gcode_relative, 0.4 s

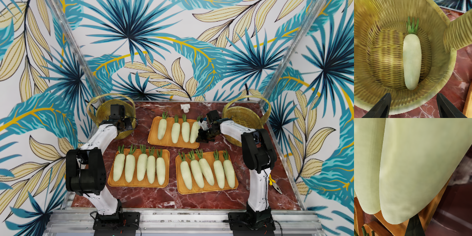R 409 -90 22, 10 53 -84, 15 -85 -51, 0. L 449 342 119, 59 18 -79, 30 -95 1, 62. Camera -100 37 889, 62 0 -79, 0 -100 1

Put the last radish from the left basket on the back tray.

T2 G91 G1 X0.2 Y0.2 Z-0.2 A0.0 B-0.2 C0.1 S61.8
